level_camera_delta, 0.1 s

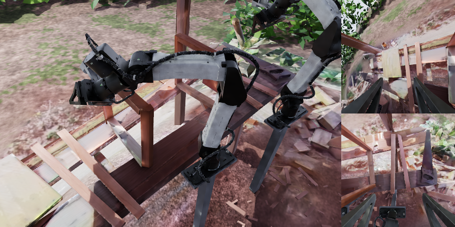R 397 502 1064, -27 89 37, 80 0 60, 94. L -271 513 585, -79 59 16, 56 58 60, 62. Camera 814, 0 69 72, 100 0 0

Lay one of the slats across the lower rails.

R500500500 L491533495513503491501
